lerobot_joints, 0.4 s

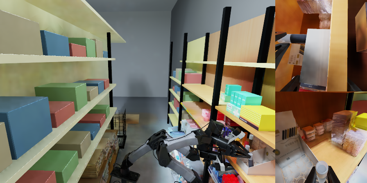R joints -65 38 55 -28 45 11, -12 -480 99, -35 -92 -15, -93 36 -4, 20. L joints -79 137 110 38 27 84, 47 -452 9, -30 -94 15, -6 -14 -99, 70. Camera -841 -213 574, 91 37 -21, 38 -93 0
{"right_j1.pos": -65.4, "right_j2.pos": 38.1, "right_j3.pos": 54.6, "right_j4.pos": -28.2, "right_j5.pos": 45.2, "right_j6.pos": 11.1, "right_grip.pos": 22, "left_j1.pos": -79.4, "left_j2.pos": 136.8, "left_j3.pos": 110.1, "left_j4.pos": 37.7, "left_j5.pos": 27.4, "left_j6.pos": 83.9, "left_grip.pos": 77}

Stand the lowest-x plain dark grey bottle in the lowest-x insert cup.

{"right_j1.pos": -65.8, "right_j2.pos": 37.0, "right_j3.pos": 55.7, "right_j4.pos": -34.2, "right_j5.pos": 45.0, "right_j6.pos": 11.7, "right_grip.pos": 0, "left_j1.pos": -79.4, "left_j2.pos": 136.8, "left_j3.pos": 110.1, "left_j4.pos": 37.7, "left_j5.pos": 27.4, "left_j6.pos": 83.9, "left_grip.pos": 72}
